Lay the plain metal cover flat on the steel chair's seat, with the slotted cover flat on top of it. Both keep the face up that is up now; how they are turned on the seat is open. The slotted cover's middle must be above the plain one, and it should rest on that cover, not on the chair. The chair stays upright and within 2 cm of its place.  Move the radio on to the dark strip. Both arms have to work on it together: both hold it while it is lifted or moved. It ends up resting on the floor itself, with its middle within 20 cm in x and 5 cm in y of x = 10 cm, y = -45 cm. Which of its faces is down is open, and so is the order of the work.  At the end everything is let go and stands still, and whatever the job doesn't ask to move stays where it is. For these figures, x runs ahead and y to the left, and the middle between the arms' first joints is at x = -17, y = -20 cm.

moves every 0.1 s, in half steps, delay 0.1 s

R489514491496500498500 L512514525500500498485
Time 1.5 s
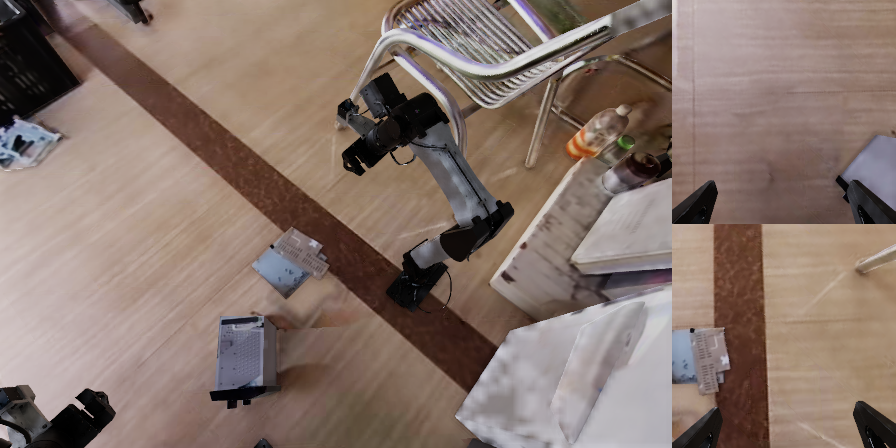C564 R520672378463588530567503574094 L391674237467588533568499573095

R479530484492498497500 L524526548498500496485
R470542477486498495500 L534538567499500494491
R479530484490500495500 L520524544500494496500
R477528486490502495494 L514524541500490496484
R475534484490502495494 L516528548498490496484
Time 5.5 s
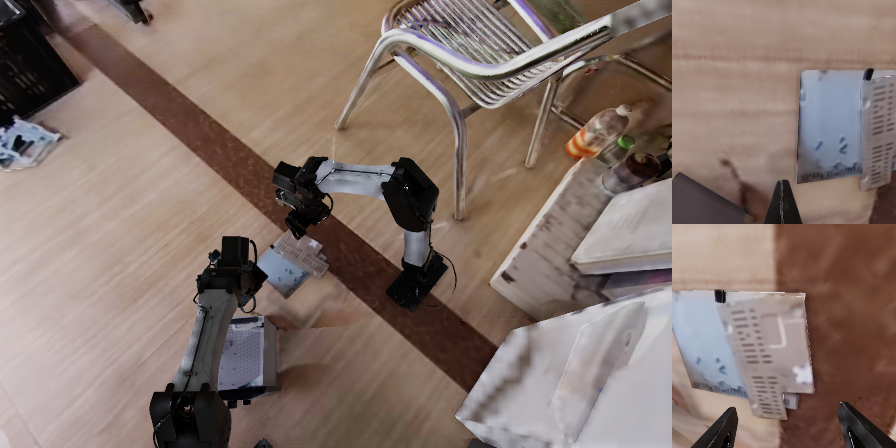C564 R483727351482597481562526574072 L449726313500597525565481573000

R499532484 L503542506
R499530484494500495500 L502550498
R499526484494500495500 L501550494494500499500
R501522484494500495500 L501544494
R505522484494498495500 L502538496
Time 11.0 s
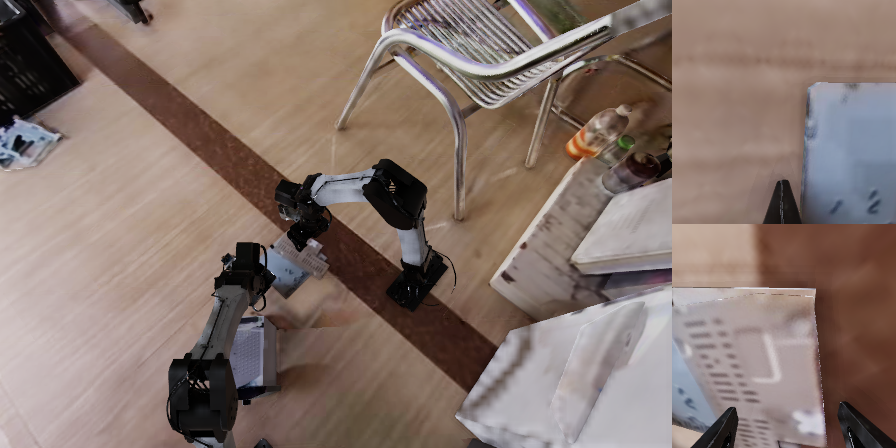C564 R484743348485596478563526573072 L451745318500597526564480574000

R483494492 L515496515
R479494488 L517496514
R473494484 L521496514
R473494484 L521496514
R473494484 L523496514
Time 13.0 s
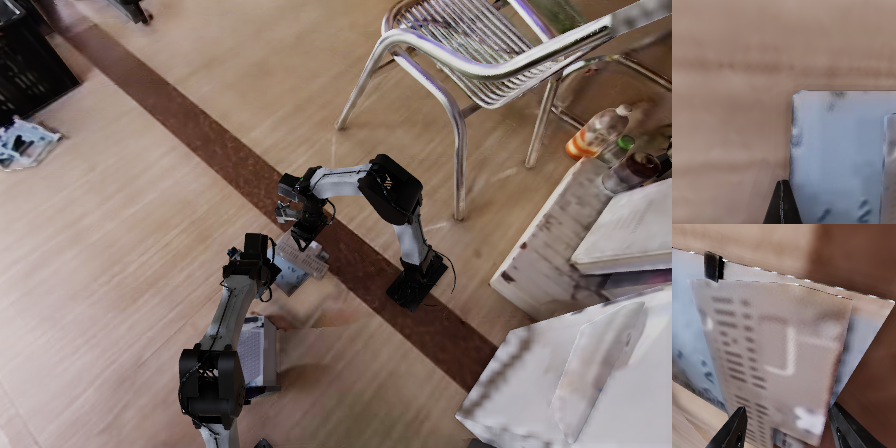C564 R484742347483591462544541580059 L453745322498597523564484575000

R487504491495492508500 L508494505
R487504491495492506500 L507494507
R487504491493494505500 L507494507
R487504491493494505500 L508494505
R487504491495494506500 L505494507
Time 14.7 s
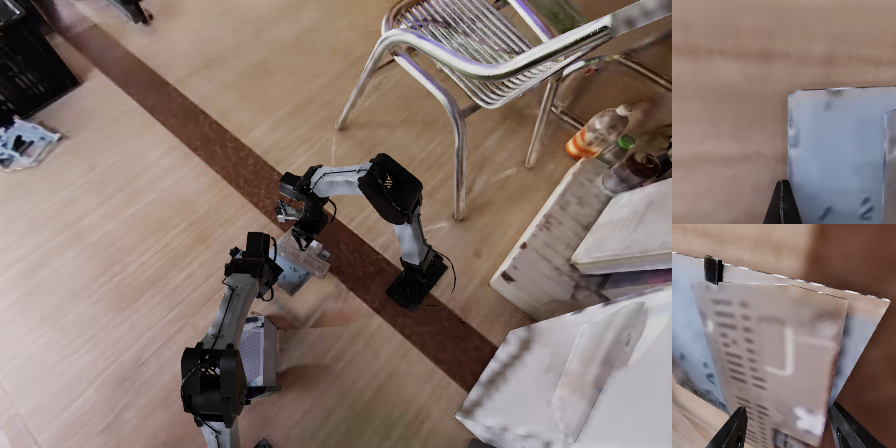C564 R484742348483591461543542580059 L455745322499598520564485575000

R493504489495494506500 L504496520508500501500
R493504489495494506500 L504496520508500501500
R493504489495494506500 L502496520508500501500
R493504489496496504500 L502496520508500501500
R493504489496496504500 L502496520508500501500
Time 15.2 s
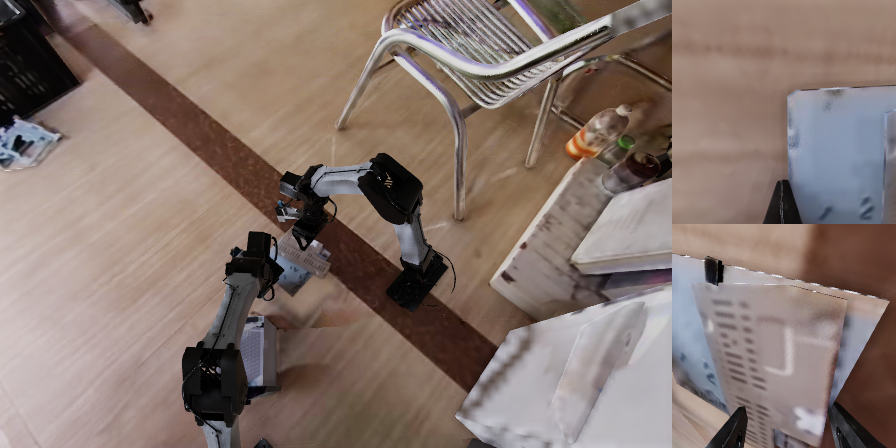C564 R484742348483591461542542580059 L455745322499598520564485575000

R493504489496496504500 L502496520508500501500
R493504489496496504500 L502496520510500501500
R493504489496496504500 L502496520510500501500
R493504489496496504500 L502496520510500501500
R493504489496496504500 L502496520510500501500
R493504489496496504500 L502496520510500501500
R493500489496494504500 L502496520510500501500
R493498489496494504500 L502496520510500501500
R491494487496492504500 L502496520510500501500
R487492485496492504500 L502496520510500501500
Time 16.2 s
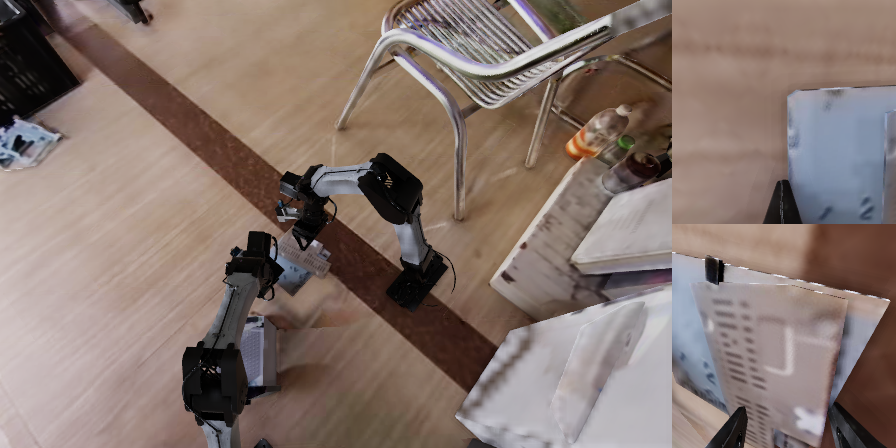C564 R484742348483591461542542580059 L455745322499598520564485575000

R485486485493492507500 L502496520510500501500
R483482484493494509500 L502496520510500501500
R483478482491494511500 L502496520510500501500
R483472484487494513500 L502496520510500501500
R483468484485494515500 L502496520510500501500
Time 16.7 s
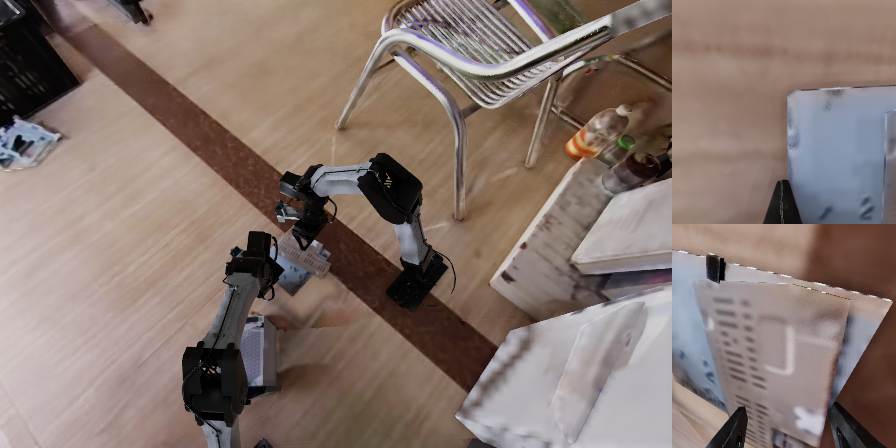C564 R484742348483591461540542581059 L455745322499598520564485576000

R483462484482496517500 L502496520510500501500
R482458480482496519500 L498498518508500501500
R478454478480496520500 L496496518508500503500
R476454476483496529500 L493496513506500503500
R476454472487494537500 L493498511506500503500
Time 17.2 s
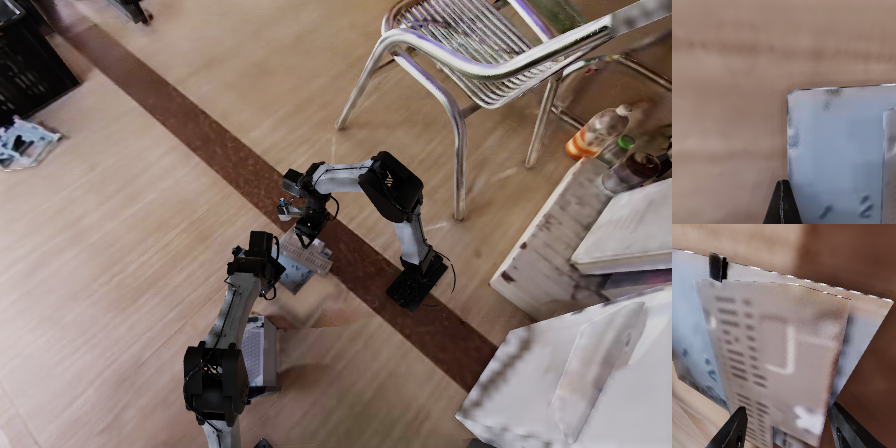C564 R486742349482589459539545580059 L457745323500598522564483575000

R476454472490494543500 L493498511506500503500
R476454472494492546500 L493496511
R476454474494492546500 L493498511
R476454474496490548500 L493498511
R476454474496490548500 L493498511
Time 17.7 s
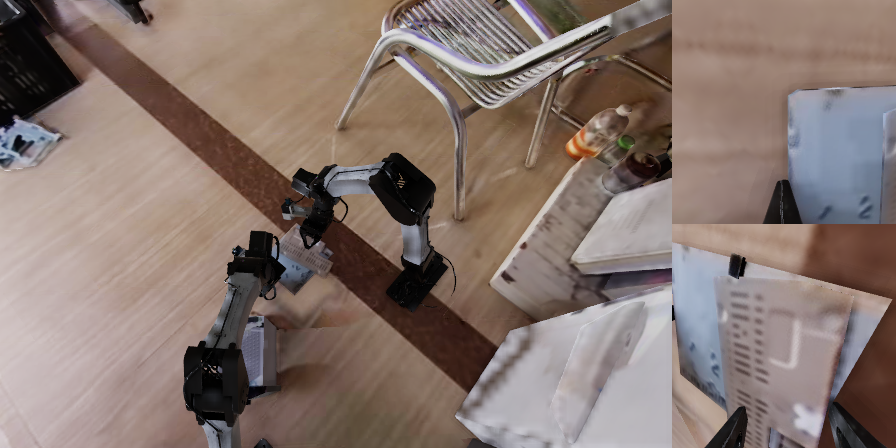C564 R487742349470587461532548582059 L457745323500598522564483575000

R476454474496490548500 L493498509
R474454476496488548500 L493498509
R474454476496488548500 L493498509
R476454476498486548500 L493498509
R476456474498486548500 L493498509
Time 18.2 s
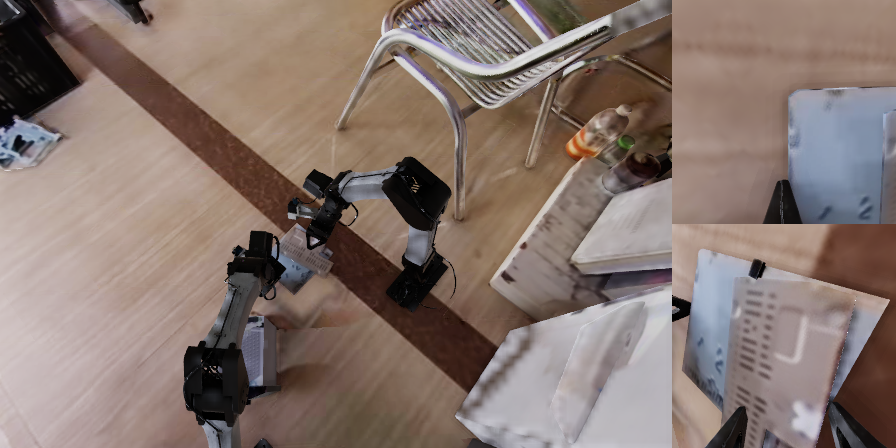C564 R488742349456582464523549584059 L457745323500598522564483575000

R478456474498484548500 L493498509
R478456474498484548500 L493498507
R478456474500484548500 L493498507
R478456476502482548500 L493498507
R482458480502482548500 L493498507
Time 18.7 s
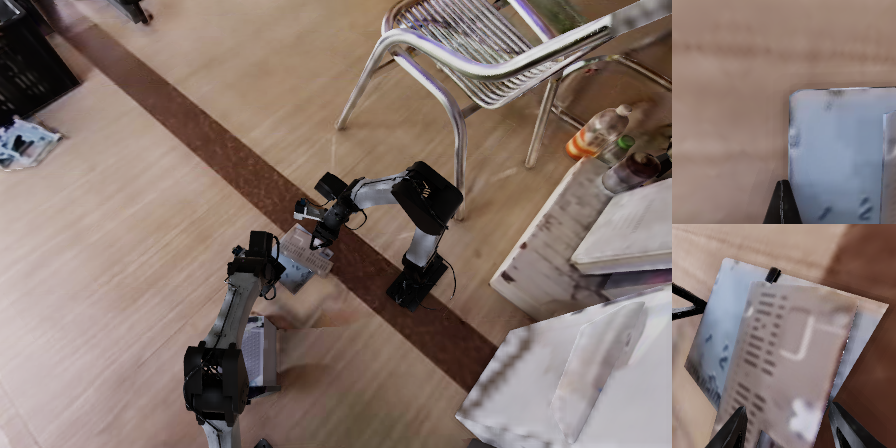C564 R488742348443575466513549586059 L457745323500597522564483575000

R485456485502482548500 L493498507
R481458486500492540500 L493498507
R479458486499504530500 L493498507
R475458486498512522500 L494498503
R473458486496518518500 L494498503
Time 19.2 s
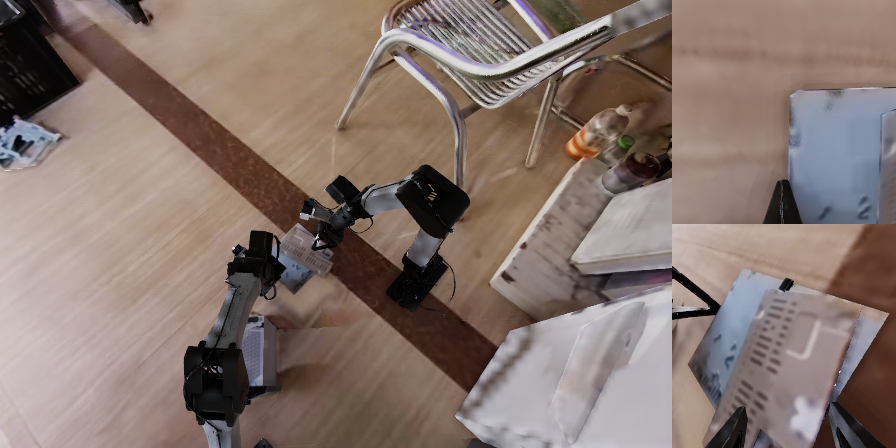C564 R489741348432566469506547588059 L457745324500597523564482574000

R471460487499520516500 L494498501
R471460487499522516500 L494498501
R469460489497524516500 L494498499
R469460489497524516500 L494498499
R469460489497524516500 L494498499
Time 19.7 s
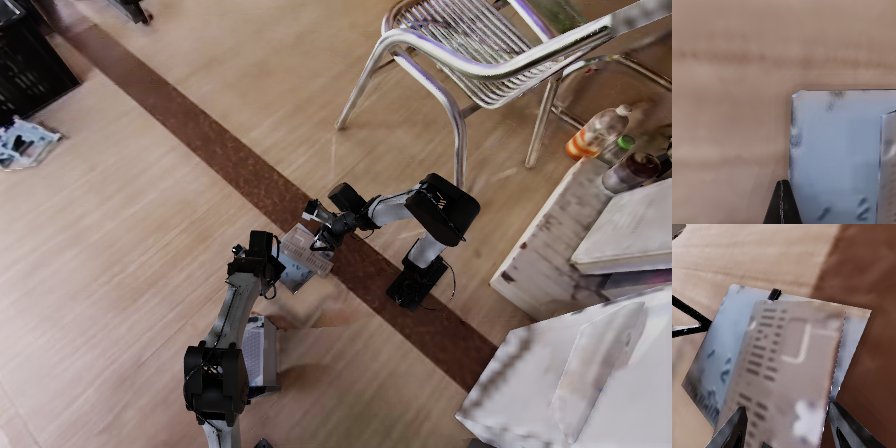C564 R488741348427566482520546587059 L457745324500597524564482574000

R469460489497524516500 L494498499
R469460489497524516500 L494498499
R469460491497524516500 L496498500
R469460491497524516500 L496498500
R469460491496526518500 L496498500
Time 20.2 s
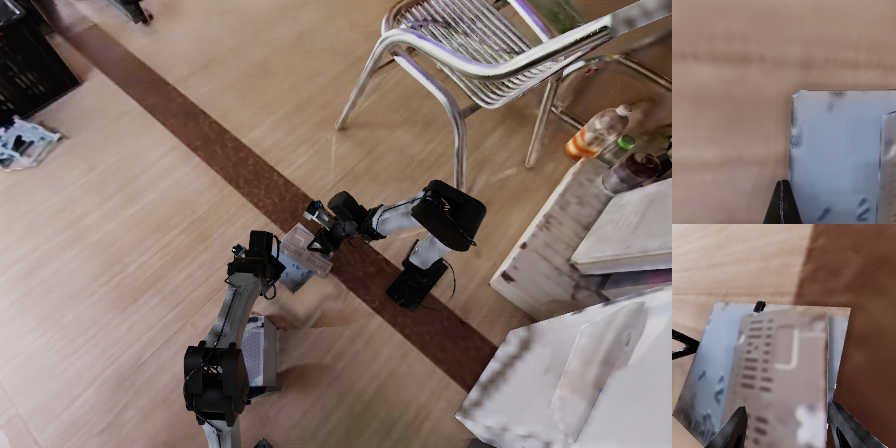C564 R487742348425566497536544582059 L456745324499597524564482574000

R469460491496526518500 L496498500
R469460491496526518500
R469460491496526518500
R469460491496526518500
R463460485486516517500
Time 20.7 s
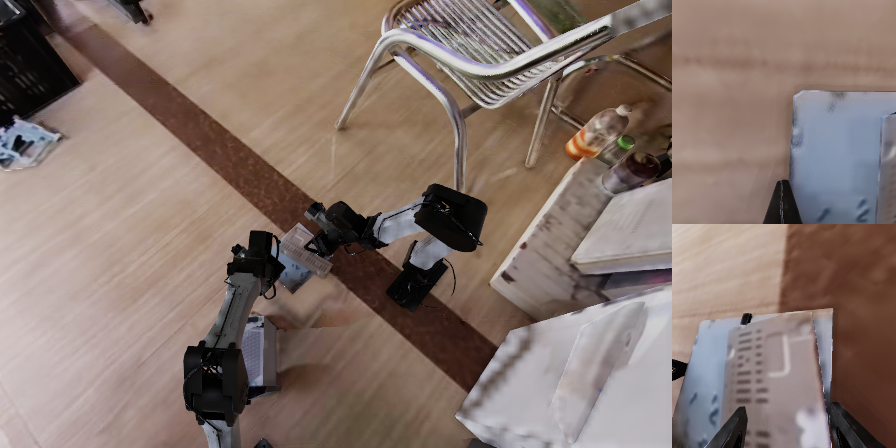C564 R486742349427566514552542575059 L456745324499597524564482575000

R460460476479506516500
R462460479473498514500 L502498496
R464462479469492513500 L502498496
R466462479465488513500 L504498496
R470464477461486513500 L504498496
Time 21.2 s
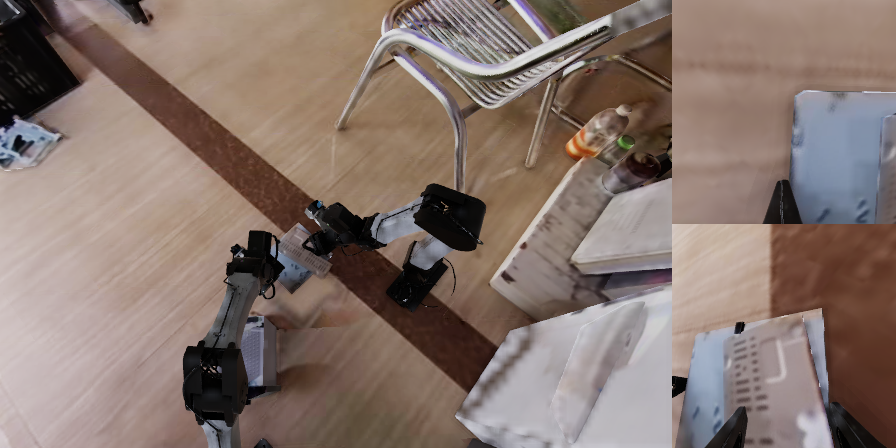C564 R485742349428568514557547567059 L455745325498597525564482575000

R472466475461484511500 L504500496
R474468476461484511500 L504498496
R476470474461484509500 L504498496
R478472474461484509500 L504500496
R478474472461484509500 L504498496
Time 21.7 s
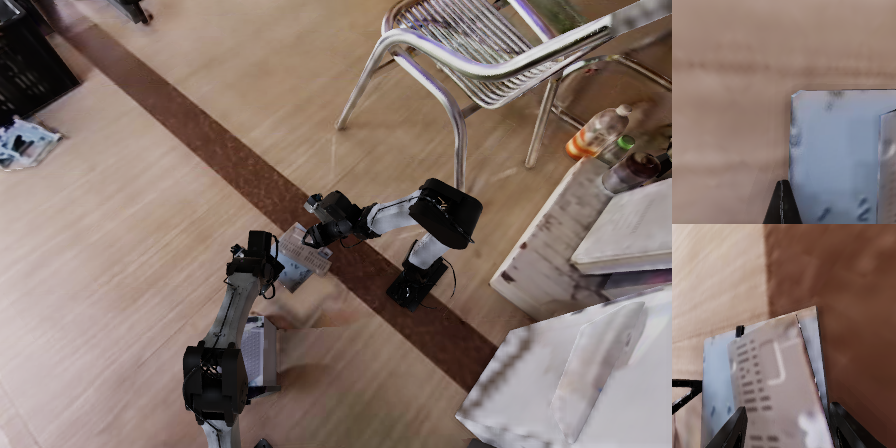C564 R484741351428569500557559558059 L455745325499597525564482575000

R481476470461484509500 L504500496
R483476468461480509500 L502500496
R485478467459478508500 L502500496
R489480465459474508500 L502500498
R491482463461472509500 L502500498
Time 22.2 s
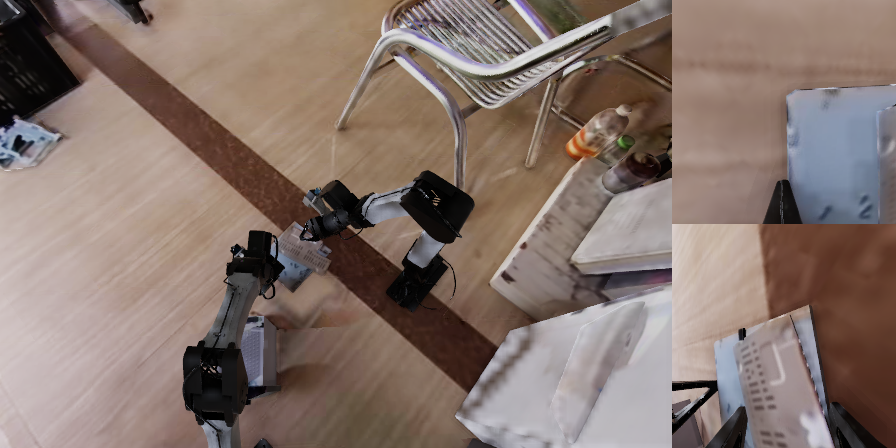C564 R483740353427568489555567550059 L455745324499597524564482575000

R495482461461472509494
R495484461461472507494
R497486462461472507494
R498484460461472507500
R501486462463474507500
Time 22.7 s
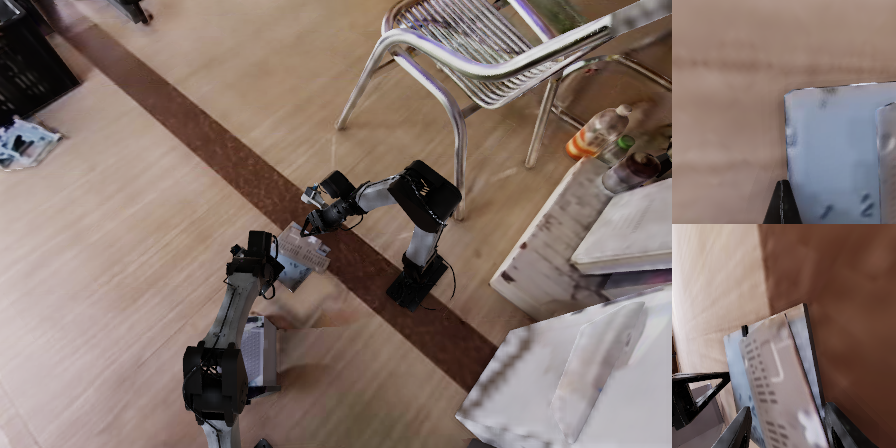C564 R483740354427563472550576542052 L455745324498597524564483575000

R505486464465476505500
R507486466468478503500
R505486466476482502500
R505486466482486502500
R503486466486490503500
